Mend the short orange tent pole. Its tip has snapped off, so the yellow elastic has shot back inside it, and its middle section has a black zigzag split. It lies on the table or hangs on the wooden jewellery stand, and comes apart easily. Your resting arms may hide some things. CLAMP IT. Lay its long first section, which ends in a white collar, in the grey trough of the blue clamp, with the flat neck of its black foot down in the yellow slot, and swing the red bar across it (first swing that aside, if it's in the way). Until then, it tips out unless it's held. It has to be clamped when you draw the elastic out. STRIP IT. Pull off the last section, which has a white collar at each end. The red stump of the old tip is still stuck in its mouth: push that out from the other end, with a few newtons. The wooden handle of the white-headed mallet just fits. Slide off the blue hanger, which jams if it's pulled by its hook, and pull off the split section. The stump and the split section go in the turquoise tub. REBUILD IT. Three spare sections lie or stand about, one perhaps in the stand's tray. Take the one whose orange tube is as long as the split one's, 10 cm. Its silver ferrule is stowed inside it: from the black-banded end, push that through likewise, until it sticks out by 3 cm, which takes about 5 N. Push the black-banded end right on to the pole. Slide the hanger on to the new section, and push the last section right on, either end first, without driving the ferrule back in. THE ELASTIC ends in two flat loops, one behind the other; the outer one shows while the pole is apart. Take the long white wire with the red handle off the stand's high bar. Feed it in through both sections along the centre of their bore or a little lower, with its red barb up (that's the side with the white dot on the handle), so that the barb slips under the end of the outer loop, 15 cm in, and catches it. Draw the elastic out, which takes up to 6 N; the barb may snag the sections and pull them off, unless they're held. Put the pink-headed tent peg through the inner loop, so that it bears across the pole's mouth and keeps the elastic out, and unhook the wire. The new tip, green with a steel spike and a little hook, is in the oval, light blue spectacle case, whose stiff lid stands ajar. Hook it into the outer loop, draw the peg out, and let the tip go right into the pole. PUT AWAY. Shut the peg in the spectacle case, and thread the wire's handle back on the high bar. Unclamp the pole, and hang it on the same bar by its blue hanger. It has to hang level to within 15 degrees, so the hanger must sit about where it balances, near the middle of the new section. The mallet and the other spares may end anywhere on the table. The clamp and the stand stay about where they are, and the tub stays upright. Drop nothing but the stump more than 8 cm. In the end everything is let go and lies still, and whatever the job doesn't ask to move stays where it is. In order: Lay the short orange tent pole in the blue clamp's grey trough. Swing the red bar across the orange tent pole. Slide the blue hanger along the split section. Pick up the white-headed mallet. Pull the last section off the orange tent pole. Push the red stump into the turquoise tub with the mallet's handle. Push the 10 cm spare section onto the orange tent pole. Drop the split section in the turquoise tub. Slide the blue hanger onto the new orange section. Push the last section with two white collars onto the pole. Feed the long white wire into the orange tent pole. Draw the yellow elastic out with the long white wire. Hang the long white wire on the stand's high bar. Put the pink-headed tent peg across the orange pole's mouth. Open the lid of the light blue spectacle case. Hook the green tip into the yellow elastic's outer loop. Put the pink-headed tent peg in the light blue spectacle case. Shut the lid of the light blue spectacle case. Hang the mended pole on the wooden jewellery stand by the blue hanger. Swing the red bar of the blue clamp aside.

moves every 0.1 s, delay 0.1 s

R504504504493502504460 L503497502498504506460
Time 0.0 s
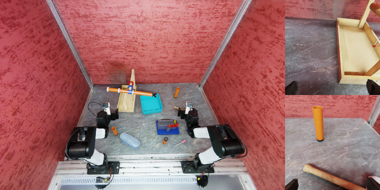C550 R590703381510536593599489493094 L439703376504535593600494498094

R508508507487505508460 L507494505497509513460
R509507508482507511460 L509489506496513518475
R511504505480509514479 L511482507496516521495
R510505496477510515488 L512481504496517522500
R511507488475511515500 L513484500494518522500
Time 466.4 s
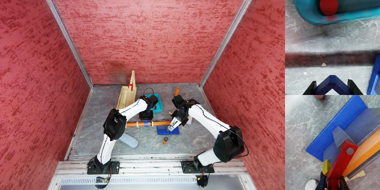C550 R564697344496600507426492567021 L509708356498600502600502500043

R505496487 L499503500
R504496490 L499503500
R504496493 L500503500
R504496494 L499502500
R504496494 L499502500
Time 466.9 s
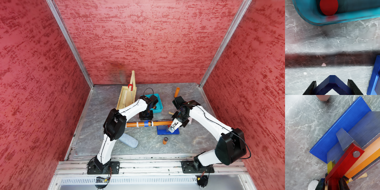C550 R564697342496600507426492566021 L509708356498600502600502500043

R504497494 L499502500
R503498496 L500502500
R503499498 L500502500
L499502500
L499502500
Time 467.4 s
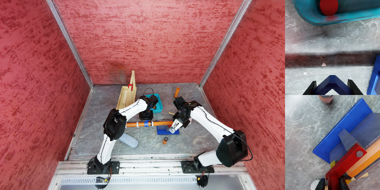C550 R565696341496600507426492567021 L509708356498600502600502500043

L500502500
L500502500
L500502500
hold
hold
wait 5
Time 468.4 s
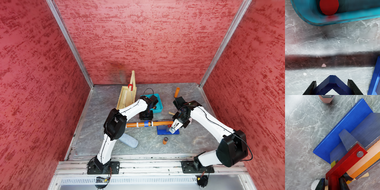C550 R565696341496600507426492567021 L509709356498600502600502500042

hold
R500500502500500499512
R501500505500500499512
R501486505500500500507
R499471506
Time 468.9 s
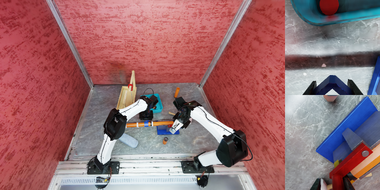C550 R566695340499600506426495567032 L509709356498600502600502500042

R507467497504502501500 L499496499
R516473486506504501500 L498493497499500501490
R526486474507506500500 L498491498
R529493470509507499500 L497489498
R527500473509508499500 L497489498
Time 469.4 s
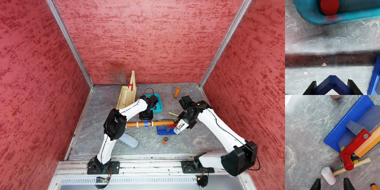C550 R574685333500599514430490571032 L509707356497600501600503500042

R516501487506505499500 L498487499501500501490
R506501500504503500500 L498484500502500501490
R499501508 L498478504505500501490
R497502509 L498474507508499501490
R496502509502500502500 L499468509511500500490
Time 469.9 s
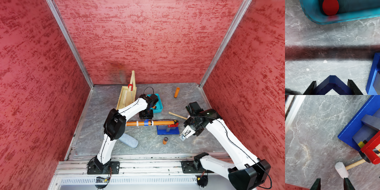C550 R579685327503599517433489573032 L509705356497600502600503500042

R495502509502500503500 L500463510514500499490
R496501508502500502500 L500452511520500498490
R496501506 L500441512525499497490
R496500504 L500434515530500495490
R497500502 L500437516532500494490
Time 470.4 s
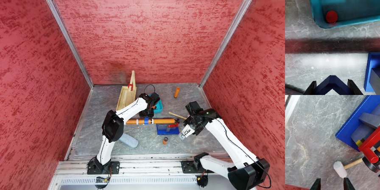C550 R579686329502598519433488573032 L509694357496598518600504499042

R498500500 L498449522532501493490
L498459528532502492490
L498463531533504490490
L501461534534506488490
L501455533537507487490
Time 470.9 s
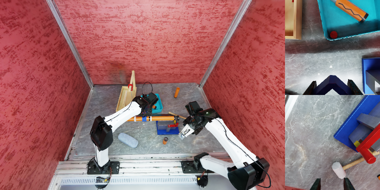C550 R578686330501598519433487573032 L505686359501591542600502494042

L501448534538507486490
L497445533540506486490
L495442532540504486490
L491440528541503487490
L489437525542502487490
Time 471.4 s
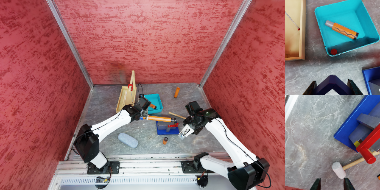C550 R578686330501598519433487573032 L500682363513574566598498483042

L485435520543501487490
L482432517543499487490
L479430512543497487490
L476428509544496487490
L474431507544495487490
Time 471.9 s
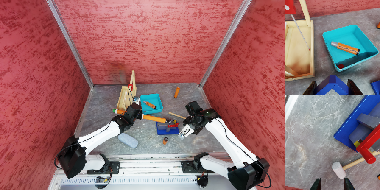C550 R578686330501598519433487573032 L492676362519548585597501478042

L473433507544493487490
L475436509544492486490
L476438510544491486490
L475438508544490486490
L473439506544489485490
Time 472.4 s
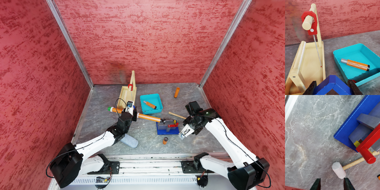C550 R578686330501598519433487573032 L483674364516518597598507482042

L479442502537491486490
L478443499534491486490
L478444497532492486490
L477449496529493486490
L480457496524494487490
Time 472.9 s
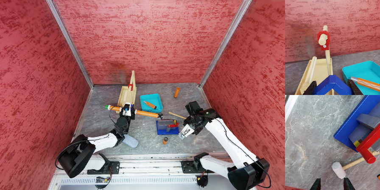C550 R578686330501598519433487573032 L479672367509495599599508491042

L485459497521496488490
L489461499518497488490
L490466500516498490490
L491468500515498490490
L492466498515498490490
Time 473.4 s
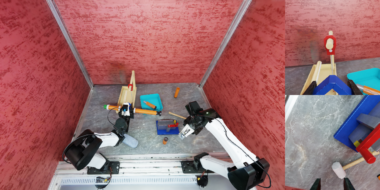C550 R578686330501598519433487573032 L477672369506490599600507495042

L494464496515499490490
L494461495515499490490
L493461495515499490490
L494462495514499491490
L494463495514499491490
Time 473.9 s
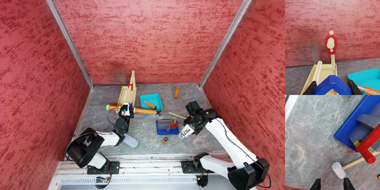C550 R578686330501598519433487573032 L477672369506488599600506495042

L494464495513499491490
L494467496512500491490
L495471496511500492490
L496476496509500494490
L498481496507501495490
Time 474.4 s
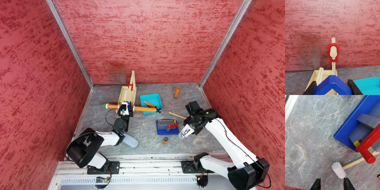C550 R578686330501598519433487573032 L475666369504480598600502496042

L500488497504501497490
L501495498
hold
L502504500
L502504501
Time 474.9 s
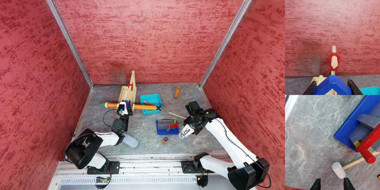C550 R578686330501598519433487573032 L475662368503475597600498496042

L502504501
L502504501
L502504501
L501504501
L501504501
L501504500
L500503500
hold
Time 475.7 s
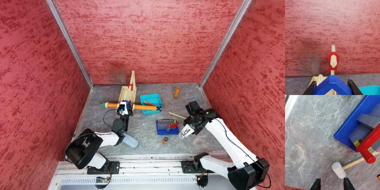C550 R578686330501598519433487573032 L475662368504476597600499496042

hold
L501501505
L503500511
L503499517
L504500522
L503502523
L503503524
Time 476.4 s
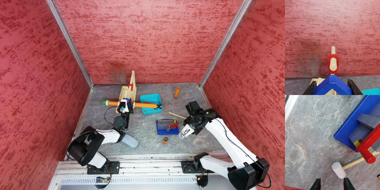C550 R578686330501598519433487573032 L476661374503476597600499496042

L503503524
L504503524
L504504523
L503506521
L502507520
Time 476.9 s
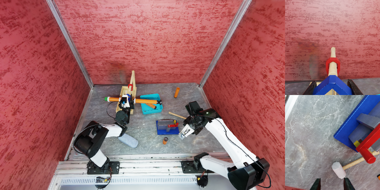C550 R578686330501598519433487573032 L477662383504476597600499496042

L502508518
L502506513
L501504511501500499490
L500502510
L499501512
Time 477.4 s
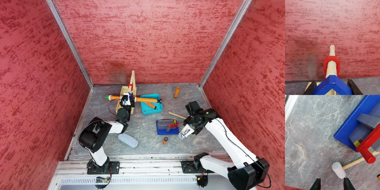C550 R578686330501598519433487573032 L478665388504478597600500496042

L499499509502499498490
L499497509503499498490
L499497509503499498490
L499497510503498498490
L498497507502498498490
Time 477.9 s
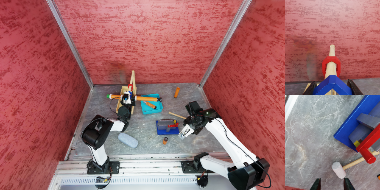C550 R578686330501598519433487573032 L478665391504478597600500496042

L498497504502499498490
L497497502502499498490
L497497502
L497497502
L497497502
L497498501
L498499501
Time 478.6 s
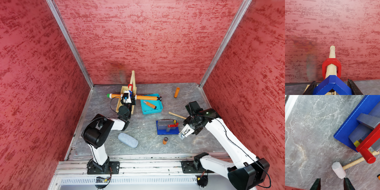C550 R578686330501598519433487573032 L478665392503476597600499496042

hold
hold
hold
hold
hold
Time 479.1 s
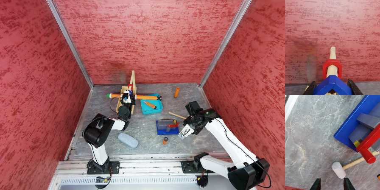C550 R578686330501598519433487573032 L478665392503475597600498497042

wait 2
L499500500
hold
L499499501
L499499503500499500490
L500499504
L500501505
L501503505
L500504505499499500490
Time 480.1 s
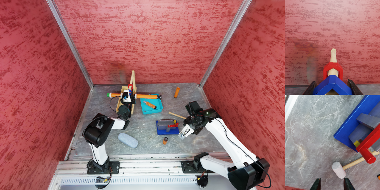C550 R578686330501598519433487573032 L477664394502474597600498498042

L501503505
L501503505
L501502503
L500502502
L500503501
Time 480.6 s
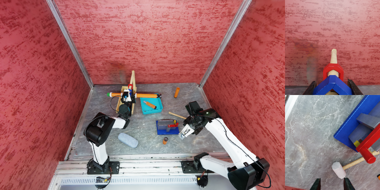C550 R578686330501598519433487573032 L478663395501474597600497498042

L500503501
L501503501
L501503501
L501503501
L500503501
L500503500
L500502500
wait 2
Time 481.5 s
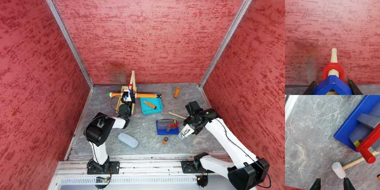C550 R578686330501598519433487573032 L478664395501475597600498498042

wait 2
L501501504
L502501509
L502501512
L502500513
L502498511
L502497510
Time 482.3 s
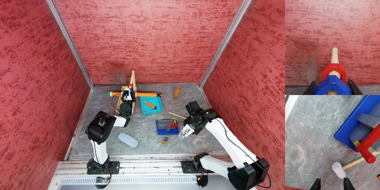C550 R578686330501598519433487573032 L478665399500475597600497500042

L503497507
L503501504
L504505502
L504508501
L504507500
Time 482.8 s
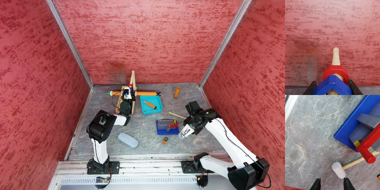C550 R578686330501598519433487573032 L478666401500476597600498500042

L502504500
L502503500
L501503500
L501503500
L501503500
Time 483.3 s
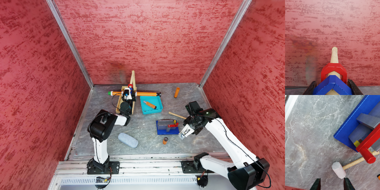C550 R578686330501598519433487573032 L478666401501475597600497499042

L501503500
L501503500
L500503500
L500502500
L500502500
L500502500
L500502500
L500502500
L500503500
L500502500
L500502500
L500502500
L500502500
L500502500
L500502500
L500502500
L500502500
L500502500
L500502500
L500502500
L500502500
L500502500
L500502500
L500502500
L501500498
L502499497500500499490
L502499497500500499524
L502499497500500499524
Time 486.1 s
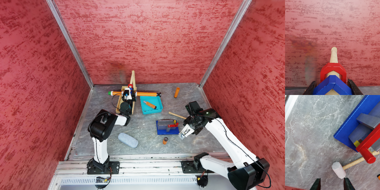C550 R578686330501598519433487573032 L478666401501474597600497498043

L502499497500500499522
L502498497
L500497498
L500497498
L499498487
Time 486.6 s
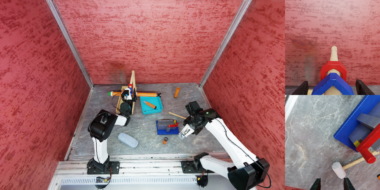C550 R578686330501598519433487573032 L478667401501475597600497498065

L499499476501500501500
L498498467
L498489464503500500500
L497484475505499499500
L497485478504499500500
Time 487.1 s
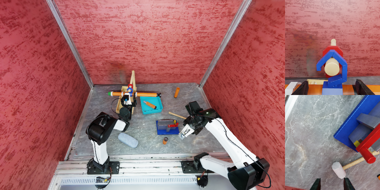C550 R578686330501598519433487573032 L478670390502478597600498497065

L497489480503499500500
L497493478
L499491484
L498490487
L498492488502499501500
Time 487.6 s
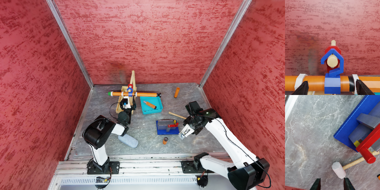C550 R578686330501598519433487573032 L477670384502477597600497497065

L498493487
L499492488
L500492489
L500493489501499501500
L499493490
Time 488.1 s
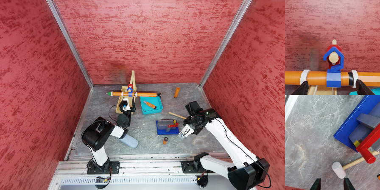C550 R578686330501598519433487573032 L477670380501478597600497498065

L499492493
L499494496
L500495498
L501496498
L501496498
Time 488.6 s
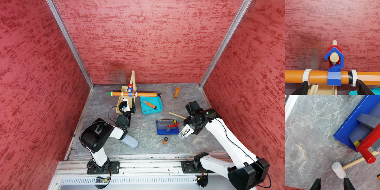C550 R578686330501598519433487573032 L476670378500477597600497499065

L501496498
L501496499
L500497499
hold
hold
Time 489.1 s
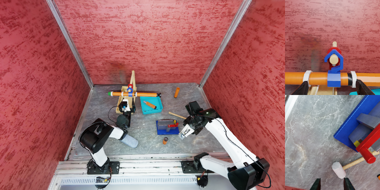C550 R578686330501598519433487573032 L476668378501476597600498499065

hold
hold
L492507490494501502460
L483513479489501503460
L480514475487502503460
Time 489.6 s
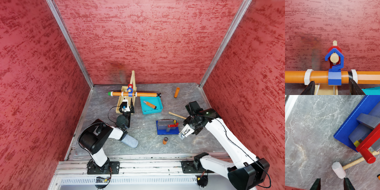C550 R578686330501598519433487573032 L474670374501480598600501499026

L481520476485502502474
L484533478482503503485
L486540483481503504500
L487545491479502504500
L488548497477502504500
